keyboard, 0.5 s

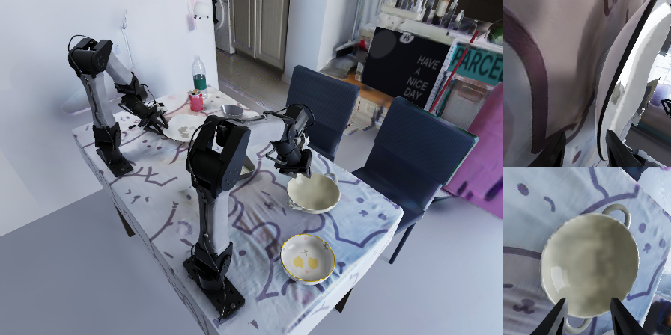R 158 665 711, 44 89 16, 85 -35 -40, 44. L -376 761 1093, 73 64 -24, 64 -76 -10, 43. Camera 791, 0 67 74, 100 0 0

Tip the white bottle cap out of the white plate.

R> x1 L> a18 r48 w11 i1
